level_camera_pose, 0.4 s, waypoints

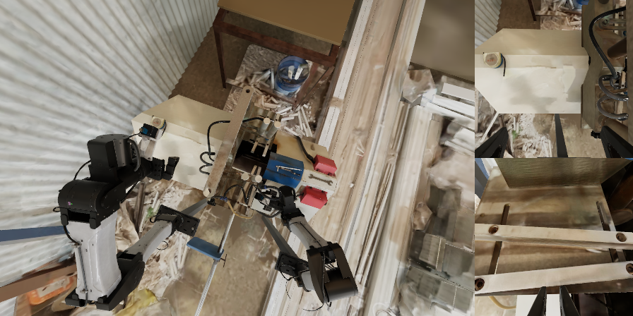R 98 875 -77, -71 65 26, 37 3 93, 15. L -245 531 79, 16 88 45, 95 0 -32, 95. Camera 834, 0 99 13, 100 0 0
R525719231429565526537503593015 L439633270516588545595500468095

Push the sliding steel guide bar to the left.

R520719233428564527536501593014
